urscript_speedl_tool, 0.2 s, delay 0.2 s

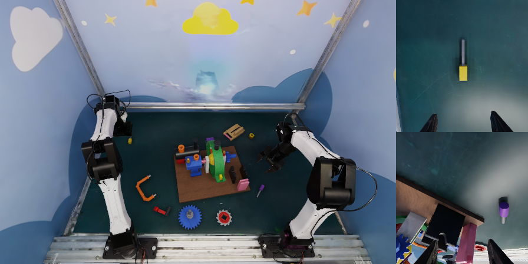R 309 778 444, -39 92 -4, 60 22 -77, 54. L -366 777 621, -5 97 25, 100 3 6, 57. Camera 879, 1 77 64, 100 -2 0

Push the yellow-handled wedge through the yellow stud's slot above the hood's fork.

speedl(in_tool([-0.005, 0.007, 0.066, -0.07, -0.13, -0.04]), a=5) # right
rq_move(109) # right
speedl(in_tool([0.004, 0.001, 0.000, 0.00, 0.04, 0.01]), a=5) # left
rq_move(103) # left
